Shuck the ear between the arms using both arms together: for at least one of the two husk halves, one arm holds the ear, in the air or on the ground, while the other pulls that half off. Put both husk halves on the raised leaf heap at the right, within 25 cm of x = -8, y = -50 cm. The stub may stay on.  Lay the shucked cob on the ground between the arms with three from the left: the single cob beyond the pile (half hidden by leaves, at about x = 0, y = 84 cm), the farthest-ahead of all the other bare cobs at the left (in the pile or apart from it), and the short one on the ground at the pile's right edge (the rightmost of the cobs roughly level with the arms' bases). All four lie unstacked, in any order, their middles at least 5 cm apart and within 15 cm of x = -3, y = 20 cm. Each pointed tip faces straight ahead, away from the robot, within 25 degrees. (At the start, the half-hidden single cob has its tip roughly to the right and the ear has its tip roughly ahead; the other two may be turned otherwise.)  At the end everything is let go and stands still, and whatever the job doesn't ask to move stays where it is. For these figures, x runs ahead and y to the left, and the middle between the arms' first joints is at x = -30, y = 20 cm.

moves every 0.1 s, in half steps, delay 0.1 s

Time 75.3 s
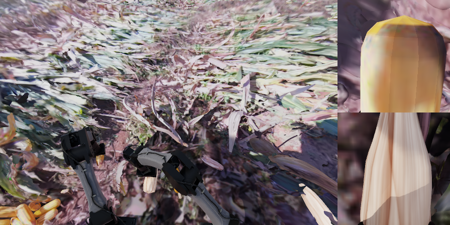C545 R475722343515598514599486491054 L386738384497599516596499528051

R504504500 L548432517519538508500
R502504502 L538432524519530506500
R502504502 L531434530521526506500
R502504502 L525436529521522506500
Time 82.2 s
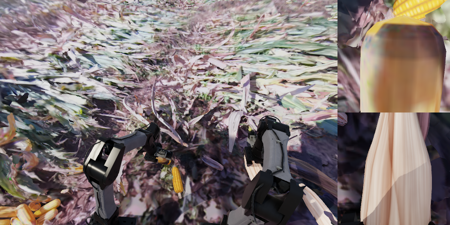C545 R601670329514599495598486490054 L487708360528596504468514406051

R549476455505488507500 L555516462486536502500
R549476455505488507500 L555514462486536502500
R549476457508486505500 L555514462486538502500
R549476459508486505500 L553514462485536504500
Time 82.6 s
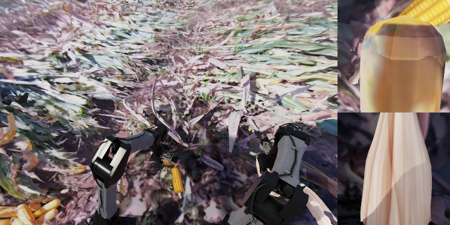C545 R612670320512599494599487490054 L497709357528596500451514414051

R553478460508486505500 L551516459485538504500
R557480462508488505500 L551516457483538504500
R556484464506488505500 L549516457483538506500
R558496466503488506500 L549516457483538506500
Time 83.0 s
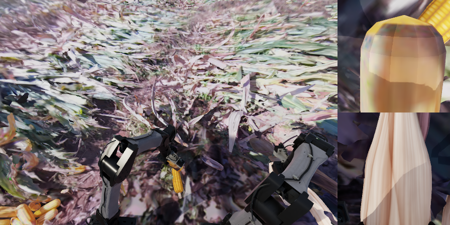C545 R622668310513599494599487491054 L506708355528596496435515425051

R558506468503488506500 L549516455483538506500
R558508470505488507500 L545518455483536506500
R542532489508488503500 L548518451483540508500
R529554507510488501500 L552520449485544508500
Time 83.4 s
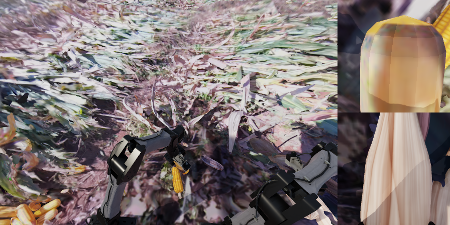C545 R631670301510599491599490492054 L516708352526596491422516439051

R514558520510490501500 L542520452483536508500
R510556521510492501500 L542522450483540510500
R511550525512494497500 L544524449483544512500
R509536525512496497500 L544548451483544512500
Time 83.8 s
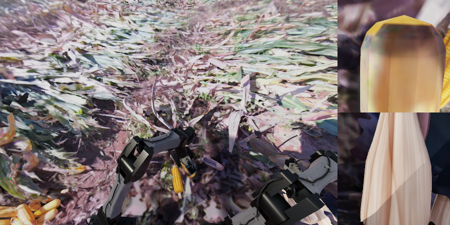C545 R632679299509599490599491495054 L527708349524596487411517457051

R507520523512496499500 L534570449482540514500
R511502525512498497500 L507570453480528516500
R506500523512498499500 L488572462480516516500
R502500520510498501500 L481564472482510514500
